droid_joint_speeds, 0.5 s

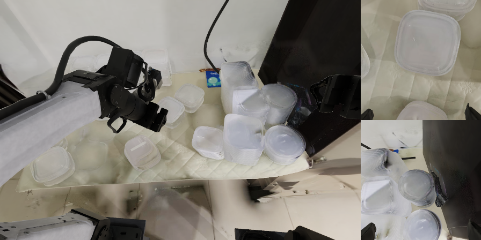R joints -18 53 65 -49 -16 -10, 278 -271 297, 82 2 -58, 2 -100 -2, 92. L joints -14 78 56 -40 5 8, 315 140 126, 43 -19 -88, -39 -92 1, 91. Camera 1 14 568, 57 6 -82, 8 -100 -2

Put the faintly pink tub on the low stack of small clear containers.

[0.00, 0.00, 0.00, 0.00, 0.00, 0.00, 0.00, 0.58, -0.45, -0.36, -0.12, 0.63, 0.92, 0.00]
